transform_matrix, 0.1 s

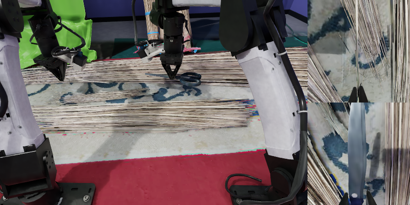R 387 -39 75, -3 -2 -100, 98 -20 -2, 20. L 375 346 73, -5 -1 -100, -98 20 5, 2. Camera -164 6 432, 75 3 -66, 2 -100 -2
right matrix: 0.202 0.979 -0.028 0.387 0.979 -0.202 -0.023 -0.039 -0.028 -0.023 -0.999 0.075; gripper: 0.020
left matrix: -0.199 -0.978 -0.054 0.375 -0.980 0.200 -0.010 0.346 0.021 0.051 -0.998 0.073; gripper: 0.002

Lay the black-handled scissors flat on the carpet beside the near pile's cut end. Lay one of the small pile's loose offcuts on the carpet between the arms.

right matrix: 0.202 0.979 -0.011 0.388 0.979 -0.202 -0.008 -0.038 -0.010 -0.009 -1.000 0.082; gripper: 0.000
left matrix: -0.193 -0.981 -0.018 0.380 -0.981 0.193 -0.008 0.345 0.012 0.016 -1.000 0.083; gripper: 0.000
